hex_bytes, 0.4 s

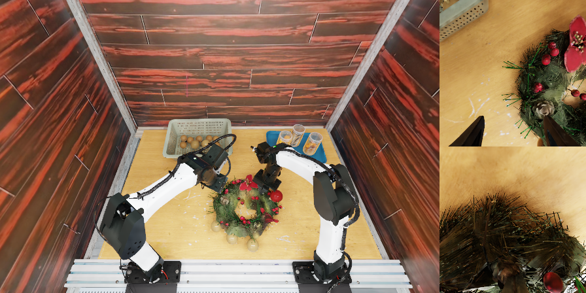R 177 825 422, -17 97 -18, 79 3 -62, 0. L -28 735 423, 16 92 35, 87 3 -49, 66. Camera 892, -1 77 64, 100 1 0

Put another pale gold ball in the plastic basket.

800800800800800800FE56469697417807C791748C
